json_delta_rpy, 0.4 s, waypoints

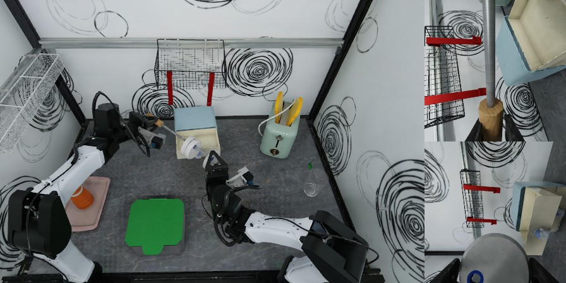R 320 -68 240, 99 13 1, 0 1 -100, 74. L 476 135 267, 69 -63 -34, -25 24 -94, 22. Camera -132 -48 895, 63 -2 -77, -2 -100 1

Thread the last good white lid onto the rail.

{"right": {"position": {"x": 0.1, "y": 0.7, "z": 0.8}, "rotation": {"roll": 0.1, "pitch": -0.2, "yaw": 0.1}, "grip": 0.67}, "left": {"position": {"x": -4.1, "y": -10.2, "z": 0.0}, "rotation": {"roll": 0.0, "pitch": 0.0, "yaw": -1.0}, "grip": 0.00}}
